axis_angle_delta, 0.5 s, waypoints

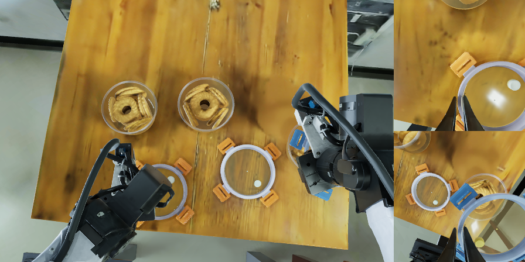R 260 -202 142, 20 9 -98, 41 -91 0, 8. L 189 135 27, 31 7 -95, 14 -99 -2, 8. Camera 155 2 782, 23 1 -97, 7 -100 1

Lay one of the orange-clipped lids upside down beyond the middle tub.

right position: 0.0 0.0 0.0; rotation: -0.76 -0.64 -0.15 0.3; gripper: 0.0
left position: 4.1 -1.2 10.6; rotation: -0.68 -0.57 -0.45 2.0; gripper: 0.0
